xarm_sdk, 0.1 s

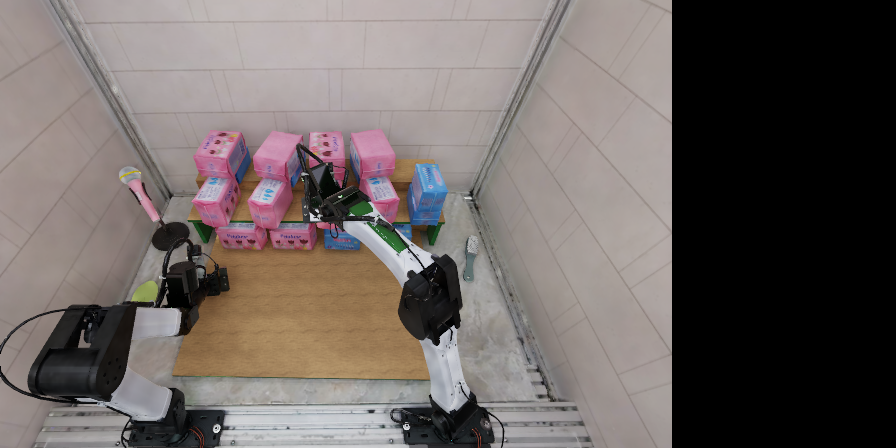R 488 -40 215, 69 5 -72, -8 100 0, 93. L 385 319 55, 85 10 -52, -10 99 3, 93. Camera -105 -59 860, 64 0 -77, -1 -100 -1
right.set_servo_cartesian([487.6, -39.7, 214.9, -179.6, 44.1, -175.1])
right.set_gripper_position(850)
left.set_servo_cartesian([385.1, 318.6, 55.2, 176.4, 58.3, -177.6])
left.set_gripper_position(850)

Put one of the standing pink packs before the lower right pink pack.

right.set_servo_cartesian([487.7, -39.6, 214.9, -179.6, 44.1, -175.0])
right.set_gripper_position(811)
